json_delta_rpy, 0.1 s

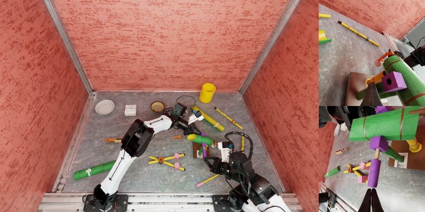R 166 -176 125, 60 56 -57, 10 -76 -65, 0. L 323 -176 95, -39 -87 -30, -82 18 54, 0. Camera -116 61 883, 63 -1 -77, 0 -100 1

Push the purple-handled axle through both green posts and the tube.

{"right": {"position": {"x": 2.2, "y": 0.3, "z": -0.1}, "rotation": {"roll": 0.0, "pitch": 0.1, "yaw": 0.2}}}
